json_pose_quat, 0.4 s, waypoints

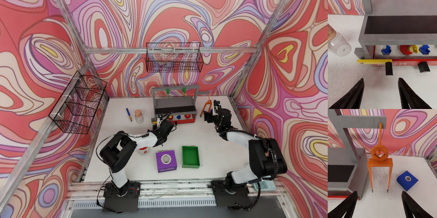R 440 -263 159, 92 8 -38, 9 -100 0, 76. L 372 87 93, 81 6 -58, 6 -100 -1, 61. Camera -140 69 891, 64 -1 -77, -2 -100 -1
{"right": {"position": [0.440, -0.263, 0.159], "rotation": [0.024, -0.830, -0.039, -0.556], "gripper": 0.076}, "left": {"position": [0.372, 0.087, 0.093], "rotation": [0.019, -0.890, -0.025, -0.456], "gripper": 0.061}}

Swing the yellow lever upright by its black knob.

{"right": {"gripper": 0.075}, "left": {"position": [0.373, 0.076, 0.087], "rotation": [0.028, -0.889, -0.037, -0.456], "gripper": 0.053}}
